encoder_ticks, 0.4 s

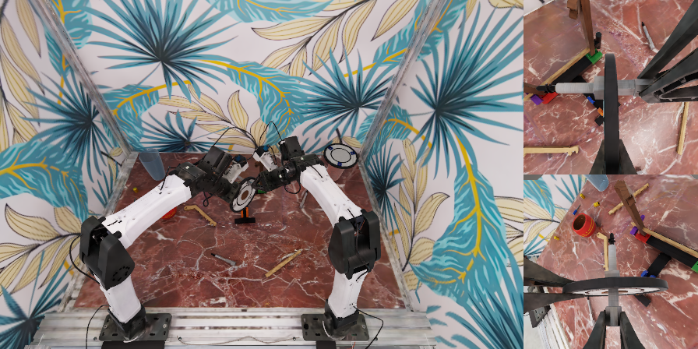R joints 19 107 98 -50 -38 -6, 395 -56 224, 17 72 -67, 64 -60 -48, 14. L joints -36 105 98 -49 7 0, 372 10 216, 37 -42 -83, -63 -77 11, 9. Camera -110 -60 911, 63 -2 -78, 0 -100 2
2267,3261,3159,1480,1613,1981,14,1636,3240,3167,1485,2127,2043,9

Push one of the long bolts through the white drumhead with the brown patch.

2260,3219,3084,1579,1608,1999,0,1630,3237,3163,1503,2147,2051,0
